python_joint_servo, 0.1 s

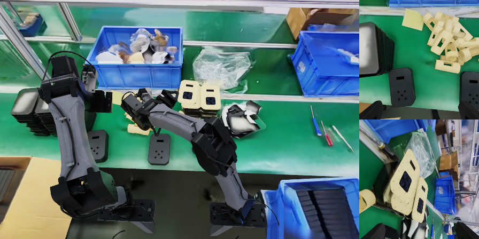R joints 54 119 101 -52 69 -6, 386 55 189, 81 -46 -36, 18 -38 91, 83. L joints 23 77 92 -75 8 18, 289 308 279, 50 6 -86, 6 -100 -4, 92. Camera -137 -2 846, 55 3 -83, 4 -100 -1
right.servo_j([0.942, 2.074, 1.755, -0.915, 1.198, -0.096])
right.gripper.move(0.083)
left.servo_j([0.394, 1.346, 1.608, -1.310, 0.148, 0.309])
left.gripper.move(0.092)

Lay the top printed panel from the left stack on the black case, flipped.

right.servo_j([0.956, 2.139, 1.679, -0.494, 1.360, -0.471])
right.gripper.move(0.082)
left.servo_j([0.415, 1.370, 1.650, -1.402, 0.196, 0.370])
